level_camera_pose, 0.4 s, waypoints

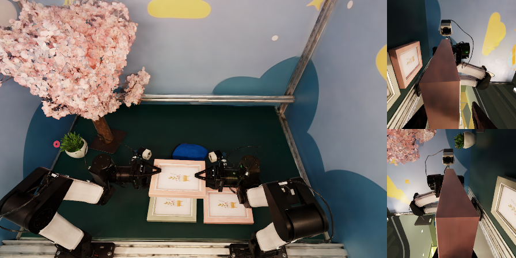R 22 700 352, -100 1 3, 1 100 -7, 18. L -124 691 355, 100 0 0, 0 -100 4, 55. Camera 868, 0 77 64, 100 0 0
R505675338400501503501600493018 L469673339600500500500400504055

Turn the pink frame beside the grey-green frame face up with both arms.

R505673338400500502500600498000 L457674340599500513500400501084
